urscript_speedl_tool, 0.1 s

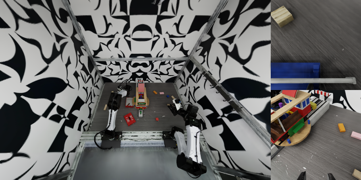R 335 664 334, -48 45 75, 84 0 54, 25. L -192 874 633, -52 70 49, 67 -3 74, 6. Camera 904, 1 78 62, 100 -1 0

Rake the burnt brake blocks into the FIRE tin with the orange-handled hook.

speedl(in_tool([0.000, 0.000, 0.000, 0.00, 0.00, 0.00]), a=5) # right
rq_move(186) # right
speedl(in_tool([0.023, 0.055, 0.027, 0.25, 0.04, -0.35]), a=5) # left
rq_move(255) # left
